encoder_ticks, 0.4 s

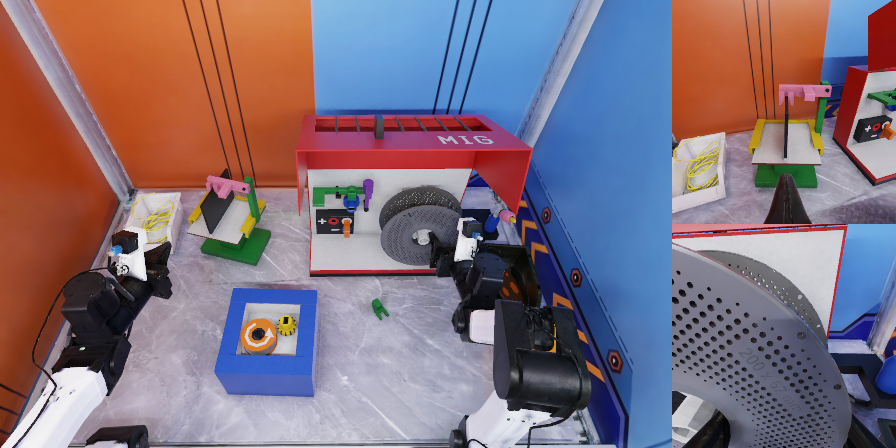R joints -8 95 31 56 -12 0, 438 -330 159, 99 8 -14, 8 -100 -3, 74. L joints 3 52 26 22 18 2, 338 268 257, 96 -26 -8, -26 -97 -1, 0. Camera -127 -58 873, 65 -1 -76, -1 -100 0
1957,3130,2396,2691,1907,2044,74,2082,2639,2338,2299,2249,2067,0

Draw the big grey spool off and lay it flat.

1940,3057,2331,2703,1882,2028,60,2082,2639,2338,2299,2249,2067,0
